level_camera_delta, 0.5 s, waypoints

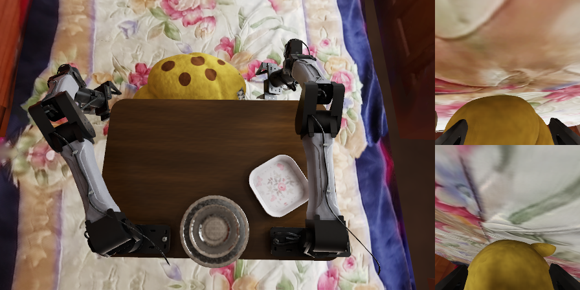R 155 917 502, -53 83 18, 2 23 -97, 92. L -392 929 431, 47 86 18, -21 -9 97, 92. Camera 1187, -1 96 27, 100 1 0

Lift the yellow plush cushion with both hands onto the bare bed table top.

R445530500504500505501 L542540490495503498500
